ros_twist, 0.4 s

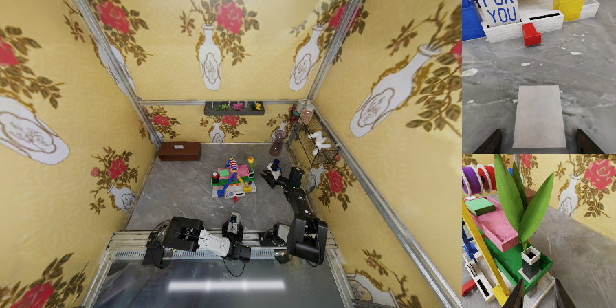R 307 -245 196, 62 74 -24, 77 -63 5, 30. L 80 -66 14, 83 -16 -54, -18 -98 1, 69. Camera -134 -53 893, 65 0 -76, 0 -100 -1

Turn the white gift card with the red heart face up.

right_twist: {linear: {x: 0.000, y: 0.000, z: 0.000}, angular: {x: 0.00, y: 0.00, z: 0.00}}
right_gripper: {position: 0.030}
left_twist: {linear: {x: 0.000, y: 0.001, z: -0.005}, angular: {x: 0.00, y: 0.02, z: 0.02}}
left_gripper: {position: 0.028}
